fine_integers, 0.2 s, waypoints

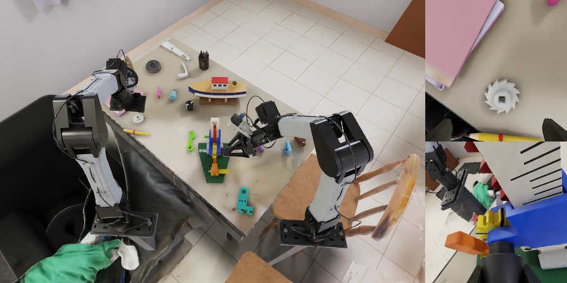R 251 -30 90, -24 88 -41, 89 3 -46, 36. L 431 359 79, 30 3 -95, -1 -100 -4, 84. Camera -189 0 857, 53 3 -85, 5 -100 -1
25147,-3007,9047,-16122,-12380,-4962,3578,43053,35860,7949,-30718,299,-4658,8358

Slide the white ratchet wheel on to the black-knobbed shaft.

25147,-3007,9047,-16136,-12369,-4944,0,42149,35654,5836,-31086,523,-4057,8411
